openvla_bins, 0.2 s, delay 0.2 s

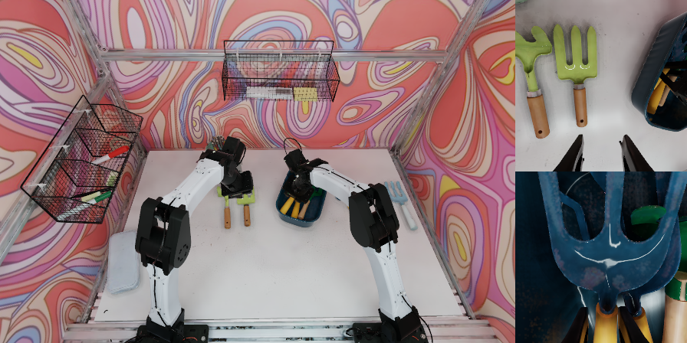R 136 95 1044, -13 41 90, 83 55 -13, 28. L -42 74 926, 32 41 85, 94 -24 -24, 36. Camera 899, 0 -64 -77

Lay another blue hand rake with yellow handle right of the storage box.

129 130 127 127 129 126 0 128 128 128 128 128 128 96
